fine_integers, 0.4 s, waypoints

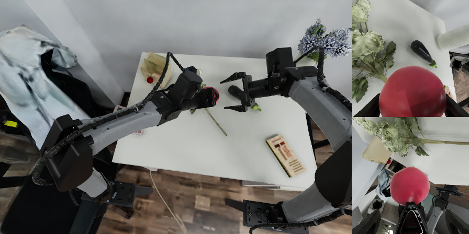R 380 -99 177, 5 83 -55, -85 -26 -46, 89. L 381 -35 145, 53 -54 -65, -9 -80 59, 82. Camera 52 -2 716, 38 12 -92, 13 -99 -7
37998,-9925,17697,-19124,11002,5255,8899,38082,-3497,14511,23900,1208,7345,8185

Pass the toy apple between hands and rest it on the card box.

38802,-4451,14078,-19162,10965,5079,8940,38024,-3455,14427,23940,1209,7307,7701
